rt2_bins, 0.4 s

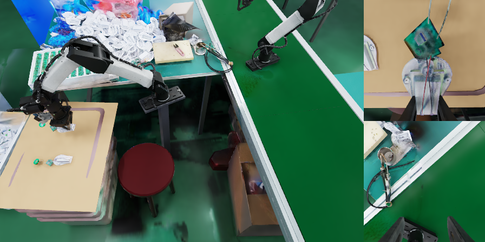R 191 -236 256, 35 15 -92, 50 -87 5, 56. L 93 751 -46, 1 -2 -100, 90 -44 2, 26. Camera -664 572 818, 51 -29 -81, -47 -88 2

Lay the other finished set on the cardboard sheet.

0 128 128 128 128 128 128 101 127 128 90 127 128 128 255
